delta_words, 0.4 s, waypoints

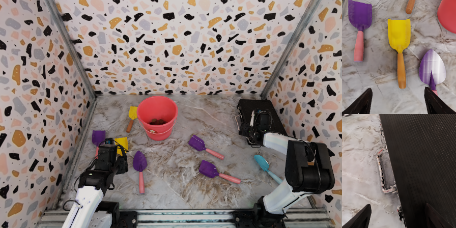R 429 790 560, 18 72 67, 97 1 -26, 76. L -244 748 348, -11 79 61, 98 0 17, 70. Camera 871, 0 76 65, 100 0 0

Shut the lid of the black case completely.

R left 6 down 17 tipnear 2 cw 1 open 1 L right 0 tipaway 0 open 1
